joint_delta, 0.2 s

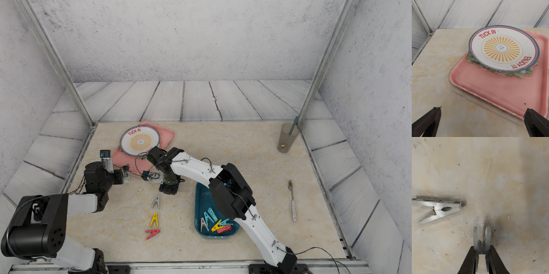R joints 52 137 117 -61 -2 -28, 310 92 36, 7 15 -99, 98 -20 4, 16. L joints 3 88 26 34 0 1, 390 326 89, 89 5 -45, 4 -100 -2, 93. Camera -153 -57 875, 67 0 -74, -1 -100 0

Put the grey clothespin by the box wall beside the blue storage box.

R505510493507501506484 L500500500500500500501
